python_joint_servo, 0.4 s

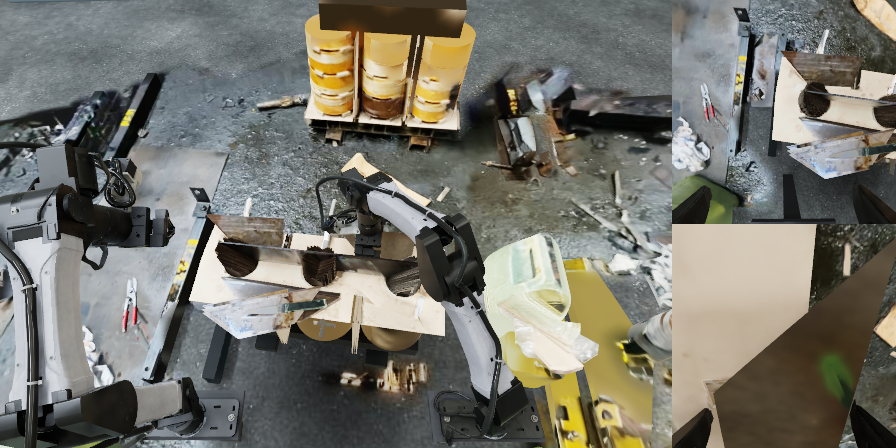R joints 30 139 117 -67 7 -52, 420 -85 17, 8 -7 -99, 99 -13 9, 91. L joints 12 77 99 -85 7 11, 272 350 313, 47 -1 -88, 1 -100 2, 92. Camera -100 -19 889, 56 3 -83, 1 -100 -3
right.servo_j([0.525, 2.431, 2.048, -1.163, 0.114, -0.912])
right.gripper.move(0.091)
left.servo_j([0.218, 1.342, 1.722, -1.481, 0.128, 0.185])
left.gripper.move(0.092)

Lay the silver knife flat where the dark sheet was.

right.servo_j([0.525, 2.422, 2.051, -1.163, 0.118, -0.912])
right.gripper.move(0.092)
